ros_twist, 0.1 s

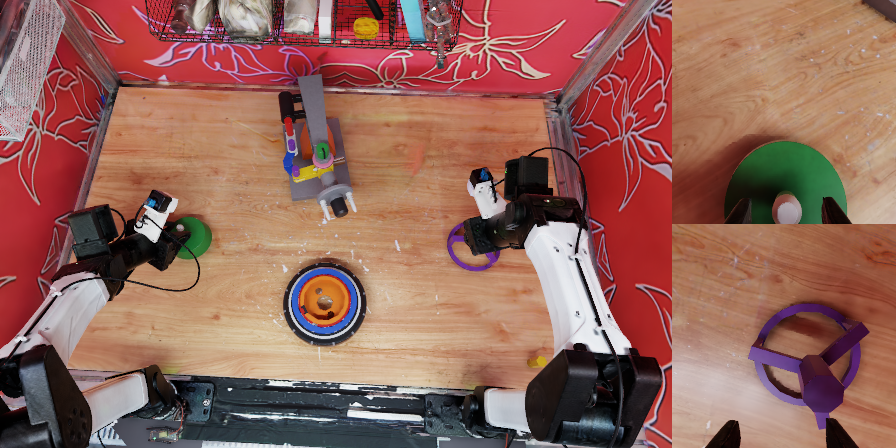R 327 -301 118, 24 8 -97, 30 -95 0, 48. L 325 312 71, 63 -34 -70, -48 -88 0, 37. Camera 24 -38 890, 38 2 -93, 5 -100 -1

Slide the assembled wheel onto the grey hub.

right_twist: {linear: {x: -0.035, y: 0.075, z: 0.039}, angular: {x: -0.01, y: 0.00, z: -0.03}}
right_gripper: {position: 0.048}
left_twist: {linear: {x: -0.025, y: 0.010, z: 0.028}, angular: {x: -0.01, y: 0.02, z: -0.03}}
left_gripper: {position: 0.037}
